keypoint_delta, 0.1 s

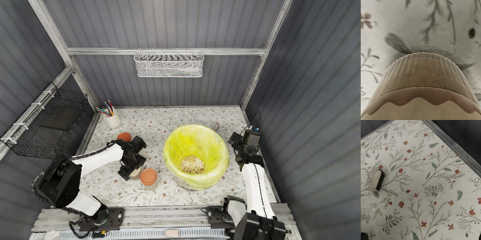R 328 687 440, 28 60 75, 85 20 -49, 94. L -252 831 335, -1 100 -2, 57 2 82, 94. Camera 883, 0 76 65, 100 0 0

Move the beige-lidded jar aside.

L497502502502498502501501502
